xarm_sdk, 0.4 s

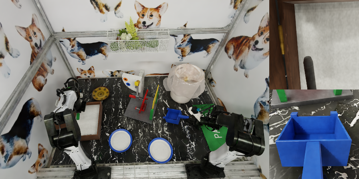R 289 -268 68, 44 76 -48, 86 -50 0, 17. L 346 429 110, 11 21 -97, 2 -98 -21, 9. Camera -128 69 894, 63 -1 -77, -3 -100 -1
right.set_servo_cartesian([288.5, -268.4, 68.0, -179.4, -61.0, 59.3])
right.set_gripper_position(159)
left.set_servo_cartesian([345.9, 429.0, 110.4, -167.7, -6.5, 0.0])
left.set_gripper_position(84)

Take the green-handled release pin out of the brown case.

right.set_servo_cartesian([289.4, -275.8, 60.1, -180.5, -60.1, 60.2])
right.set_gripper_position(128)
left.set_servo_cartesian([345.7, 429.2, 110.2, -167.7, -6.5, 0.0])
left.set_gripper_position(0)
